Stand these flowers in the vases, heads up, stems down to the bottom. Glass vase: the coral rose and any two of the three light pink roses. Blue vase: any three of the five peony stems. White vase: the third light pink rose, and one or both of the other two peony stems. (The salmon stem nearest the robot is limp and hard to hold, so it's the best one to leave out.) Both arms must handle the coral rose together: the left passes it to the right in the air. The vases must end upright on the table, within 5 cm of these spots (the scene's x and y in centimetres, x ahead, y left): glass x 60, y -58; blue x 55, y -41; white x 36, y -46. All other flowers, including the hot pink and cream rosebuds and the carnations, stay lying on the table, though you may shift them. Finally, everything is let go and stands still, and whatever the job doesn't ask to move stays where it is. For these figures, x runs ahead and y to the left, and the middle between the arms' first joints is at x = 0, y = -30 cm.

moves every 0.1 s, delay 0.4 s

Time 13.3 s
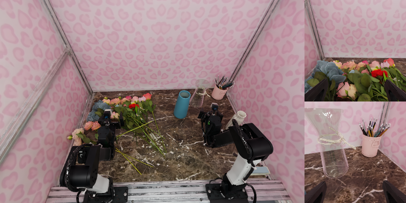C551 R594688386529516594596498471090 L440674372496501600600503504092

R526496471501517502500
R528495472501518502500
R528495474501518502500
R528497475500517502500
R522498481500513501500
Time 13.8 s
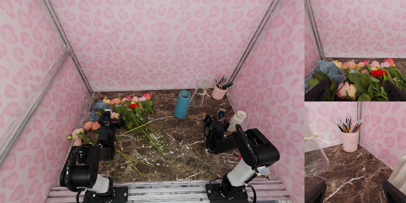C551 R604689374549518585587498451091 L440674372496501600600503504092

R519498484500512501500
R517497487500511501500
R516496488500511501500
R515495490501510501500
R512494492501508501500
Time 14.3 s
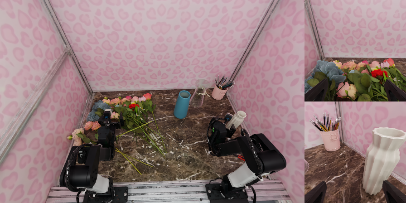C551 R613690366564520574576498435091 L440674372496501600600503504092

R511493494501507501500
R508491497502505501500
R508491499502506501500
R509490500502507501500
R509489502503507501500
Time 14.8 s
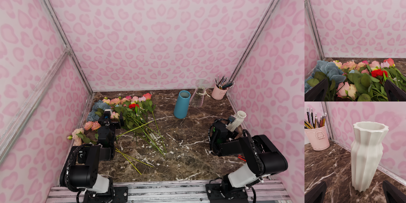C551 R618692362571523566569496428091 L440674372496501600600503504092

R507488502503506500500
R504489502503504500500
R503489503503503500500
R502488503504502500500
R502488504504502500500
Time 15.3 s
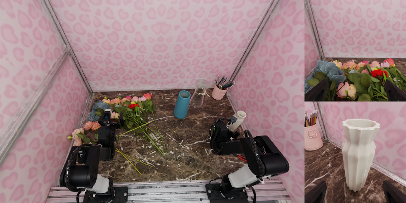C551 R621692360575525561564495423091 L440674372496501600600503504092

R502489503504501500500
R501492502
R501496501
R500498501
hold
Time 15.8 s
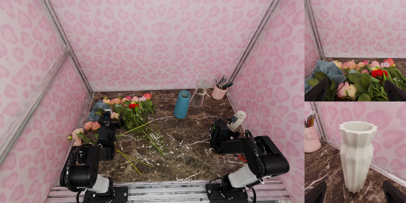C551 R622691361576524560562496422091 L440674372496501600600503504092

hold
R506499505
R513499510
R520500516
R519503519
R513505518498496499500
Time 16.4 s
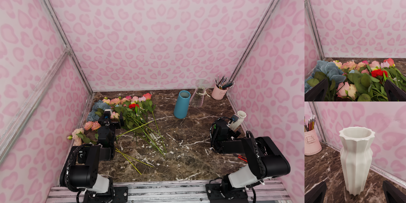C551 R622689361577523559562498421091 L440674372496501600600503504092

R509504517498495499500
R507504516498495499500
R508504514498495500500
R506505512498496500500
R504505511498496500500
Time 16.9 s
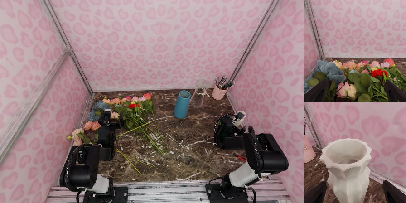C551 R631688365579523557558500419091 L440674372496501600600503504092

R501507509497496499500
R501507508497496499500
R502506508497496499500
R504505510498496500500
R503505509498497500500
